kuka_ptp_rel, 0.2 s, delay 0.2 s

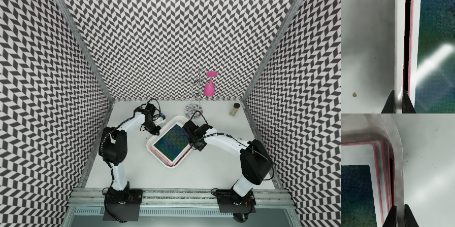R joints 41 97 70 -52 12 84, 279 -111 92, 26 -5 -96, -68 -72 -15, 8. L joints -18 111 86 -56 16 21, 359 136 87, 2 -31 -95, -65 -73 22, 7. Camera -119 24 907, 62 2 -78, 1 -100 -2

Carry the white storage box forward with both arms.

R: PTP_REL {A1 -0.25, A2 0.88, A3 -0.89, A4 1.34, A5 -0.53, A6 -0.17}
R: GRIP(0.0)
L: PTP_REL {A1 0.08, A2 0.86, A3 -0.81, A4 0.96, A5 0.05, A6 0.04}
L: GRIP(0.0)
